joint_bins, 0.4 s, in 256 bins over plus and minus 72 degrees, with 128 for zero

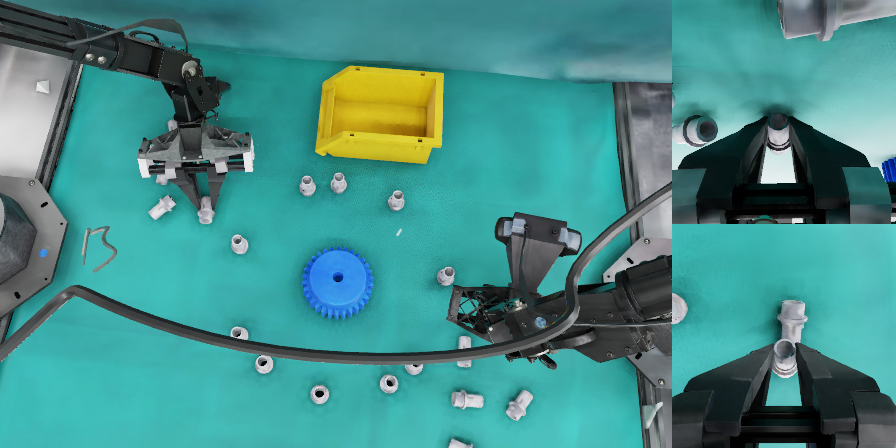R joints 17 4 43 -16 58 126, -24 -237 34, 31 -16 -94, -16 -98 11, 14. L joints 38 17 34 -31 58 -41, 102 192 13, -49 -8 -87, 16 -99 0, 13. Camera -214 -18 801, 36 2 -93, 10 -100 1

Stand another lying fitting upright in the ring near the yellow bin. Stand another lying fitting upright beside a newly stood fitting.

128 128 128 128 128 128 14 127 123 126 131 134 124 8
